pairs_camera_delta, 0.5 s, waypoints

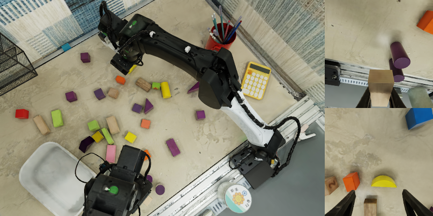R -128 -169 762, -24 10 96, 58 -78 23, 71. L -67 250 604, 15 39 91, 64 -74 21, 24. Camera 762, 0 -26 -96

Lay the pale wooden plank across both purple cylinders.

R: position x=+12 y=+2 z=+3 rotation rx=-1.1 ry=+3.0 rz=-0.1 grip=+1 | L: position x=+0 y=+0 z=+0 rotation rx=+0.1 ry=+0.0 rz=+0.0 grip=-3
